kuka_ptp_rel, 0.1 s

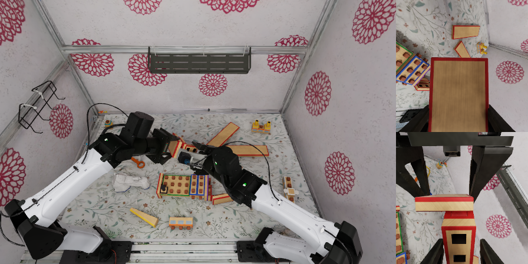R joints 47 63 51 -4 7 -46, 274 -38 298, 74 62 -26, 58 -39 72, 45. L joints -38 82 86 -47 11 -94, 291 32 295, 45 -58 -67, 58 -38 72, 63. Camera -130 -65 890, 63 1 -77, 0 -100 -1

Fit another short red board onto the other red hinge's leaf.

R: PTP_REL {A1 0.00, A2 -0.48, A3 -0.08, A4 -0.40, A5 0.00, A6 0.02}
R: GRIP(46.0)
L: GRIP(21.8)
